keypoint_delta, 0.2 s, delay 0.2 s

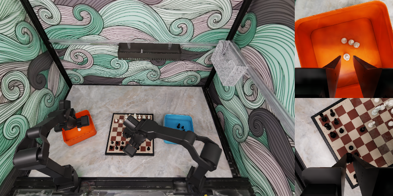R -56 773 339, -29 94 17, 50 0 86, 10. L -429 811 456, -8 94 33, 97 0 26, 25. Camera 867, 2 76 65, 100 -2 0

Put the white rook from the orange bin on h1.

R486503490503500505495500493 L500500500496500499504500501
